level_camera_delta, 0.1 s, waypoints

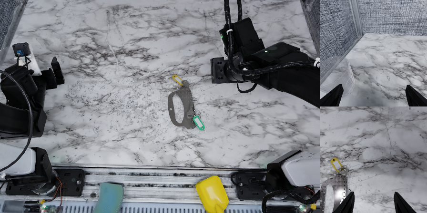R 178 593 432, -7 83 55, 99 1 11, 58. L -365 603 469, -23 24 94, 97 7 22, 94. Camera 707, 0 88 47, 100 1 0

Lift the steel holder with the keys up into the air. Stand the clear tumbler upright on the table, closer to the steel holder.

R475511476476503495499 L469507484495493495500
